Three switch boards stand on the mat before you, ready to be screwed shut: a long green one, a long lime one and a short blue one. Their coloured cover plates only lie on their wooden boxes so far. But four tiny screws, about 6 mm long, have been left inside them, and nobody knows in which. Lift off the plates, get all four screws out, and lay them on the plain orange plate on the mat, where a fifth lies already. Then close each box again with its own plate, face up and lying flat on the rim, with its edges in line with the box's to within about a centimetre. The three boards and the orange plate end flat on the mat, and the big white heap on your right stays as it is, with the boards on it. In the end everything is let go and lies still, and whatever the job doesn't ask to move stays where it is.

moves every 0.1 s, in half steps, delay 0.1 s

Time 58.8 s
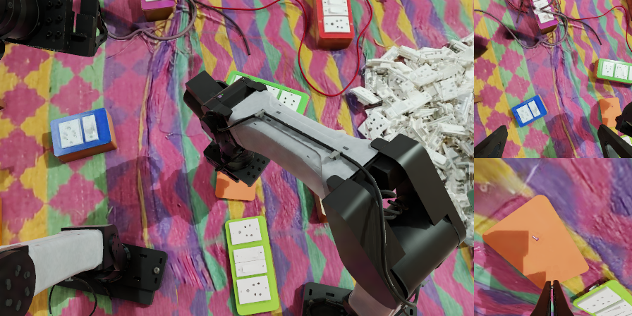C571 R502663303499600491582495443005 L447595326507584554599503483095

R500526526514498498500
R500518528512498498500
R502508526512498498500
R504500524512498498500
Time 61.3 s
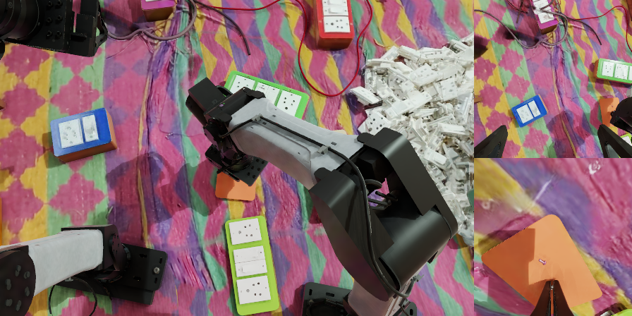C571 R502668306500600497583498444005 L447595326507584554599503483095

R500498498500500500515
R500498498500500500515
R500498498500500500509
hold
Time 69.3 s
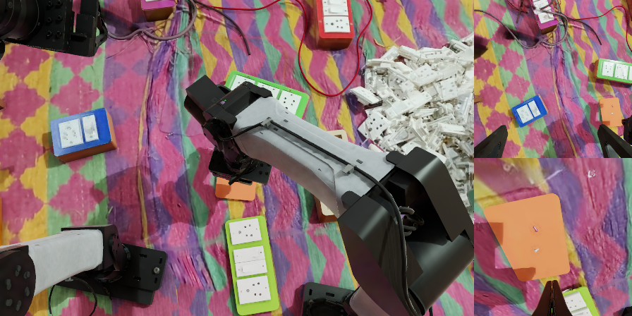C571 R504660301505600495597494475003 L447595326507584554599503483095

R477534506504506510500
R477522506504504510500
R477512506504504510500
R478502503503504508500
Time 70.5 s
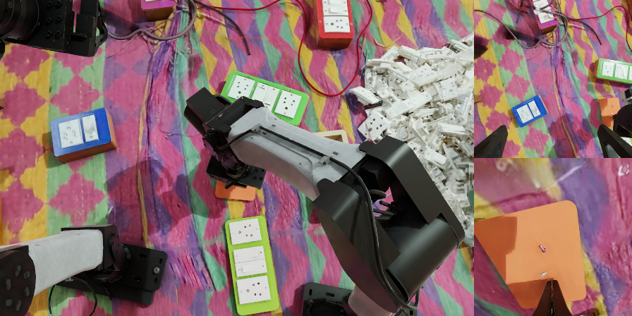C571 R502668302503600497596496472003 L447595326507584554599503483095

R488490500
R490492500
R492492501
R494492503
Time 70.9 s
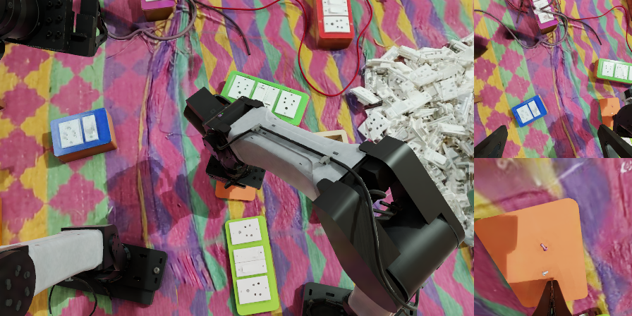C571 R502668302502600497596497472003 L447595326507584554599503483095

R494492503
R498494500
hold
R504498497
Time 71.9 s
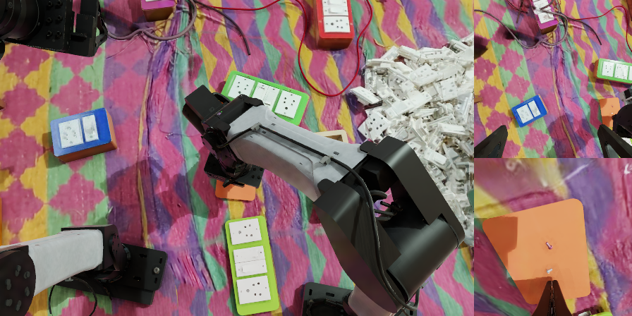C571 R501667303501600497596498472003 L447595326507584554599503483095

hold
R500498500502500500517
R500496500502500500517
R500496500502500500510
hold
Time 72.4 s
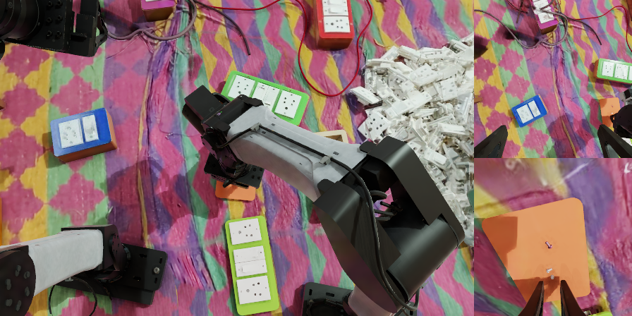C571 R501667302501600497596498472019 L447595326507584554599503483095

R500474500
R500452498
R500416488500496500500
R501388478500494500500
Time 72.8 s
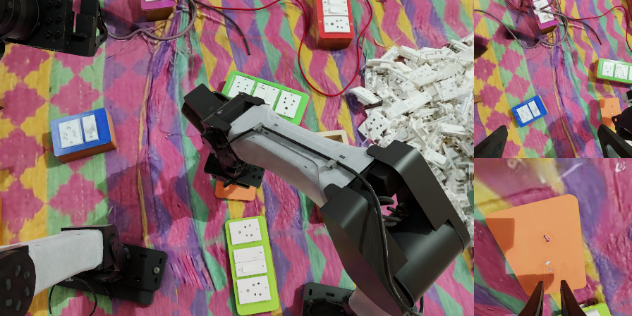C571 R501664302501600497596498472019 L447595326507584554599503483095

R512410421500478500500
R522446369497464496500
R534486327493452493500
R539510318492448489500
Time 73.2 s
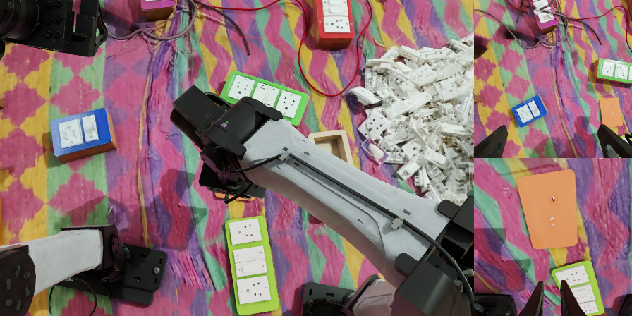C571 R500648290497600501599503485019 L447595326507584554599503483095

R535526347495454491500
R529534374497462492500
R520546430497480494500
R512556470497494496500
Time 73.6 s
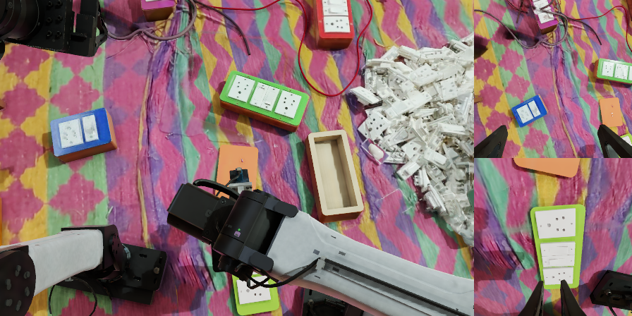C571 R504650263501600498599500514019 L447595326507584554599503483095

R500544498
R491530507
R489520508
R493518507
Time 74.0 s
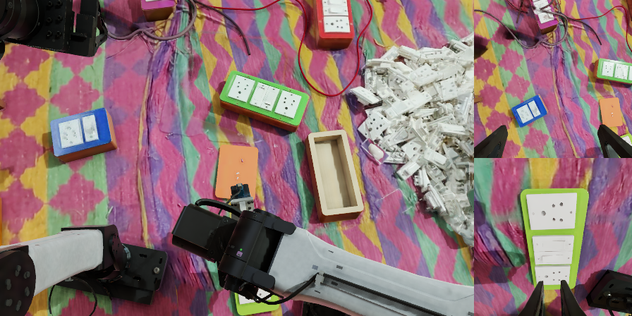C571 R505654260502600497599498516019 L447595326507584554599503483095

R495518505
R497518505
R499518504
R501514504
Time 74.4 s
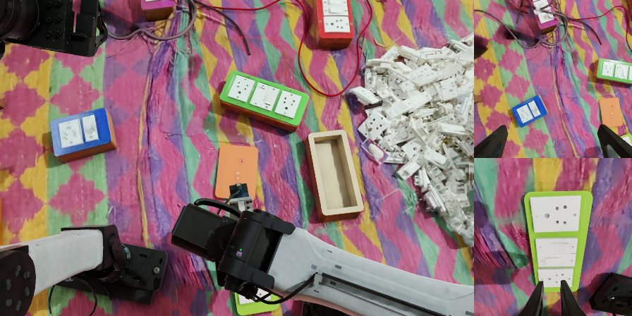C571 R504655261501600498599500516019 L447595326507584554599503483095

R500508502
hold
hold
hold
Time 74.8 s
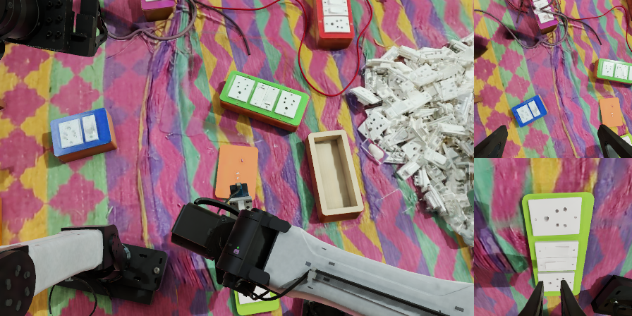C571 R504656261501600498599499514019 L447595326507584554599503483095

hold
R502510500500498498540
R504520501500498498540
R505528503500496500534
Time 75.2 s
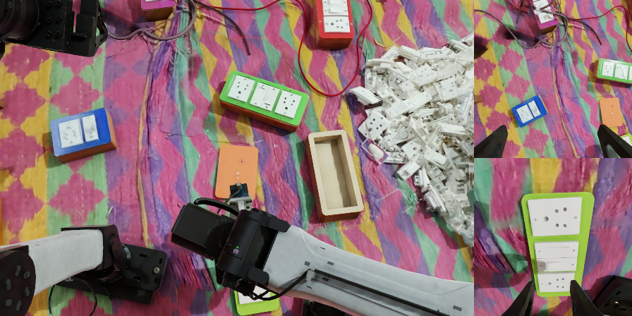C571 R504657261502600497599499514049 L447595326507584554599503483095

R503530504500494500515
R497530505502492502508
R493530505503490504500
R493530505503492504500
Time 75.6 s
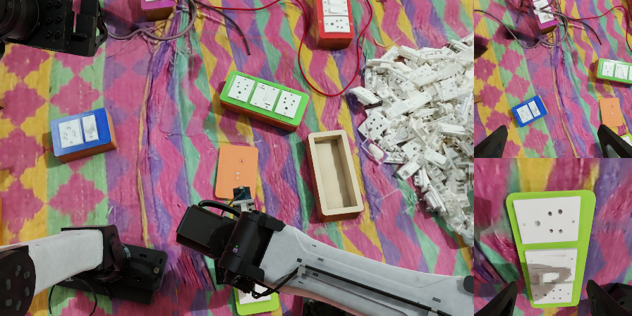C571 R506662261503600497599497514073 L447595326507584554599503483095

R493528505503492504500
R493522505503494504500
R493518505503494504500
R493512505503494504500
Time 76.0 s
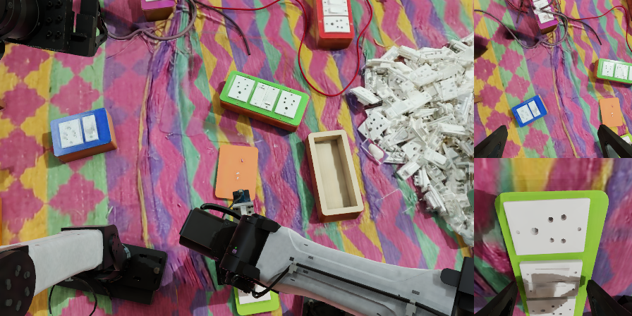C571 R506667261503600497599498515073 L447595326507584554599503483095

R495510505502494502500
R497506505
R497506505
R497506505
R497506505
R497506505
R497506505
R498506502
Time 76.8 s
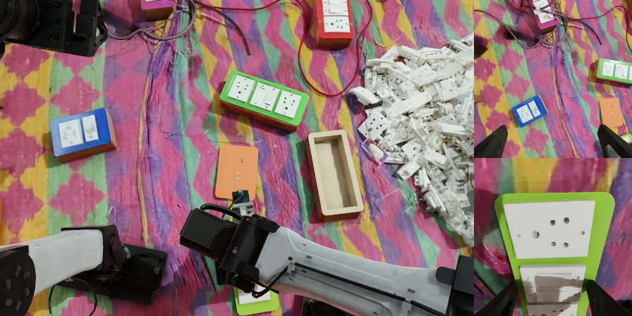C571 R506667261502600497599498516073 L447595326507584554599503483095

R498506502
R498506502
R498506502
R498506502
R498506502
R498506502
R498506502
R498504502500498500494
R498504502500498500494
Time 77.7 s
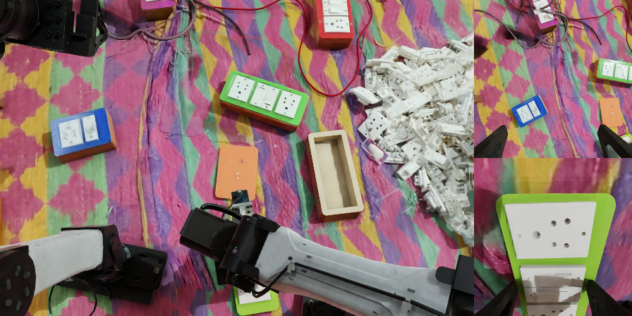C571 R506667261502600497599498517073 L447595326507584554599503483095

R500504502500498500488
R502504502502500498488
R504484501502502498488
R506464501502502498494
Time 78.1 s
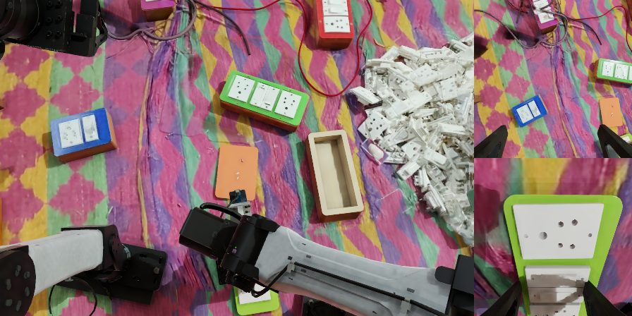C571 R505667261501600497598499518061 L447595326507584554599503483095

R502436502502500498488
R502408502502500500494
R503382508502502502494
R512370510502502502494
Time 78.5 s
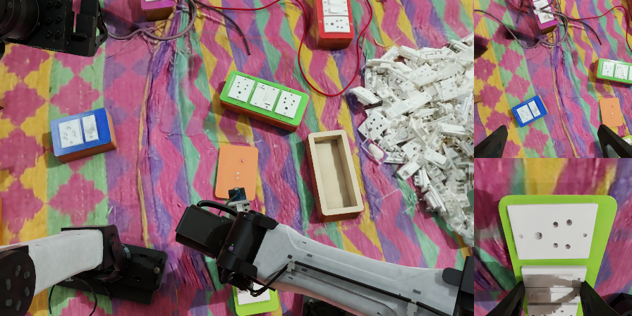C571 R505664261503600496598498518058 L447595326507584554599503483095

R557394542502502500504
R598424568
R629450589499500494500
R632462593499492496500
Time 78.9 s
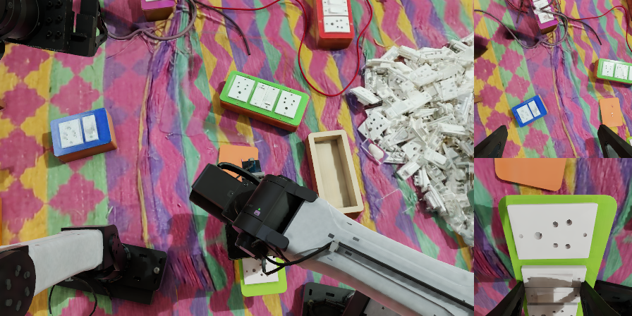C571 R511651272500600498599500511058 L447595326507584554599503483095

R626470592500486498500
R620470595502482500500
R611470600502480500500
R606468607504478499500
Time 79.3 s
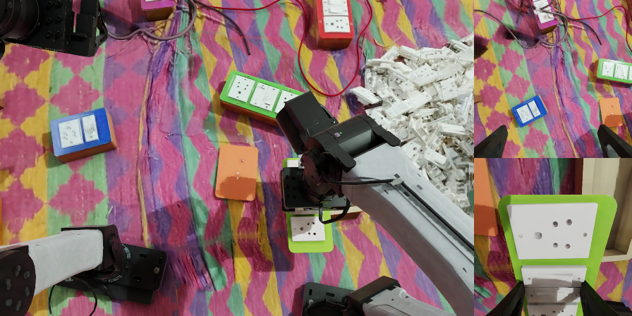C571 R531651287501600496600499505058 L447595326507584554599503483095

R583490590504478499500
R562512571506480501500
R529526544508482501500
R509528531510486500500
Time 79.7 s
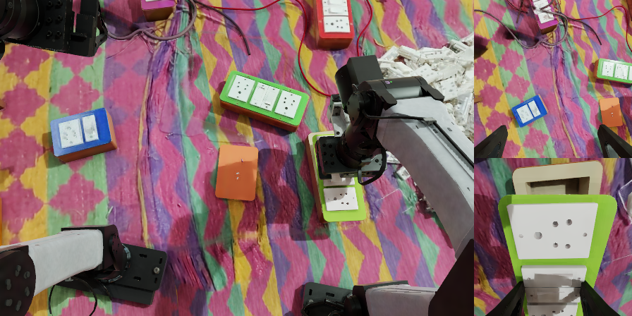C571 R547655301500600493600500508058 L447595326507584554599503483095

R501520518510492500500
R500516510508496499500
R500502510508498499500
R500492510506498499500
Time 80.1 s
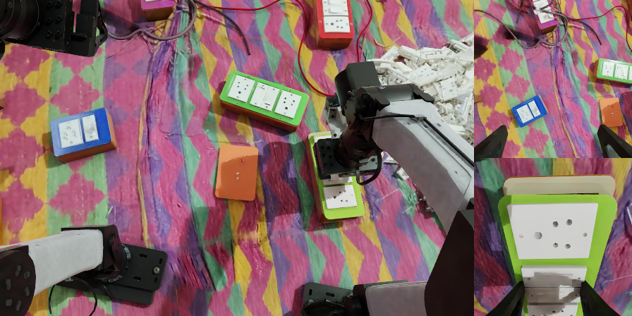C571 R548660303500600495599500513058 L447595326507584554599503483095

R500486510
R501486506
R501484506
R501482506
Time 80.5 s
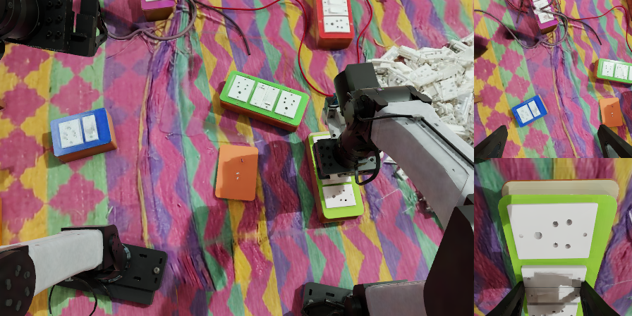C571 R548661304500600495599500514058 L447595326507584554599503483095

R501482506
R501482506
R501484506
R501484504
R501486504
R500488500
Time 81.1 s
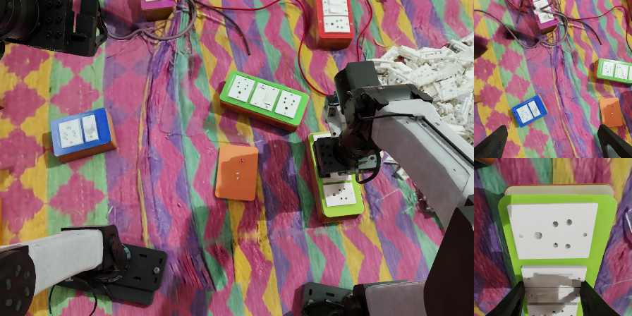C571 R548661304500600496599500514058 L447595326507584554599503483095

R500492500
hold
hold
hold
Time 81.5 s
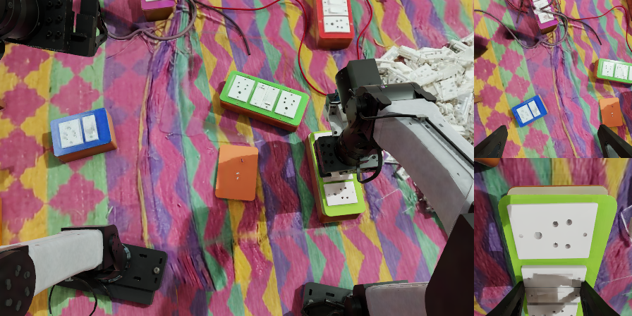C571 R548659304501600497599500514058 L447595326507584554599503483095

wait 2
R498506500
R496510501
R496516501
R498524502
R498528502
R498532500
R499530496
R499530492
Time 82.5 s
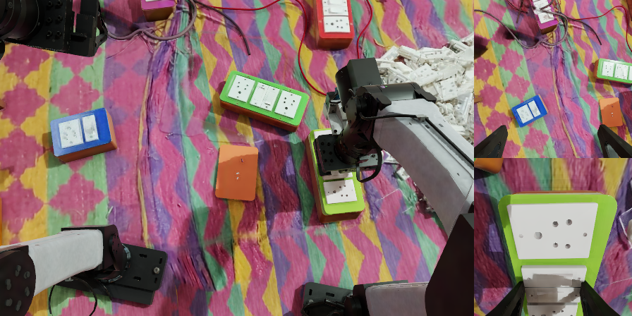C571 R548659305501600498599500514058 L447595326507584554599503483095

R501530492
R501528492
R500528490
R500524490
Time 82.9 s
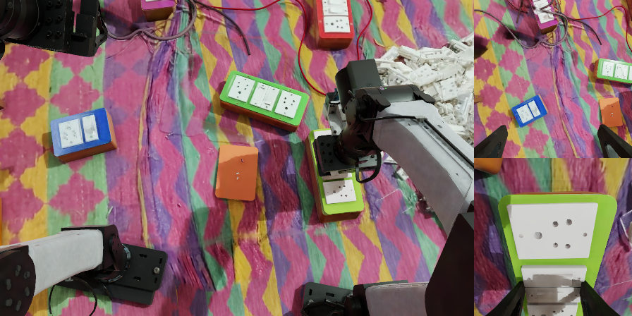C571 R548660305500600499599500514058 L447595326507584554599503483095

R499522492
R499520492
R499516492
R499514492
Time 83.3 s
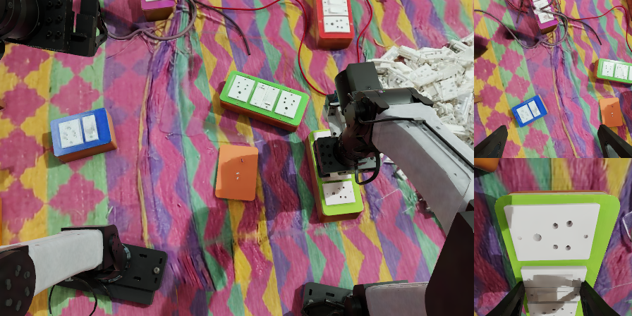C571 R548661305501600499599499514058 L447595326507584554599503483095

R499514492
R499514492
R499514492
R498514490
R499514492
R499514492
R501514492
R499514492
R498500490
R499486492
R499470492
R499454494
R499434494
R500418500
R498440500
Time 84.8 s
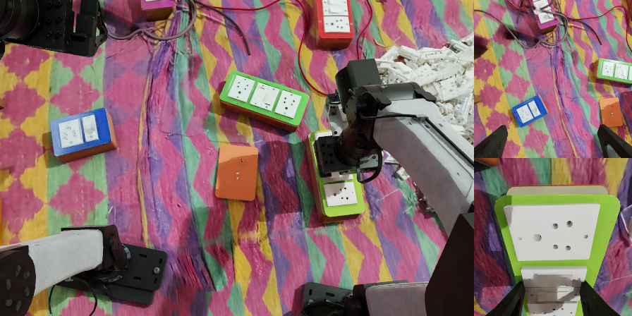C571 R548658305501600496599500514058 L447595326507584554599503483095

R499466496
R501494492
R499510494
R499516496
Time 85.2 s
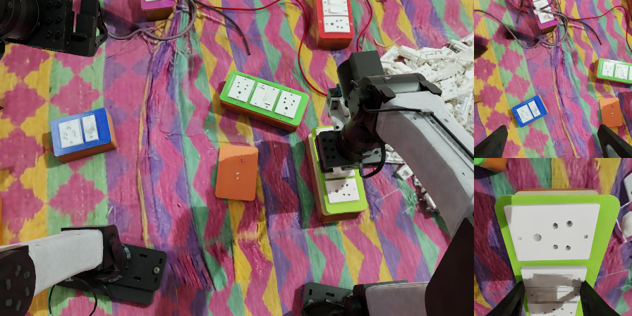C571 R548656305501600496599500514058 L447595326507584554599503483095

R498514502
R498502510506502501500
R498496510506502501500
R499492508
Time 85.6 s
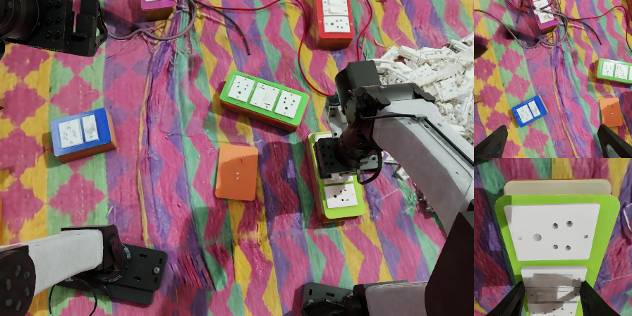C571 R548660304501600495599500514058 L447595326507584554599503483095

R499492504
R499490504
R499490504
R499490504
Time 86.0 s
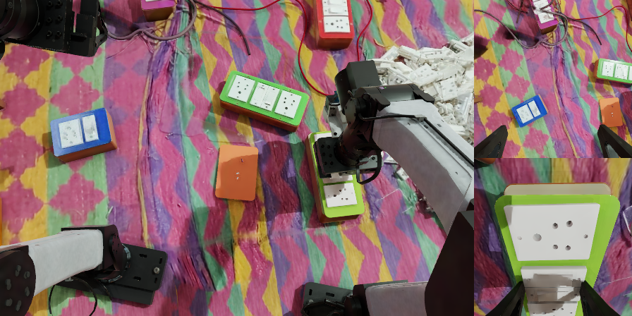C571 R548660304501600496599500514058 L447595326507584554599503483095

R499490504
R499490504
R498490502
R498490502
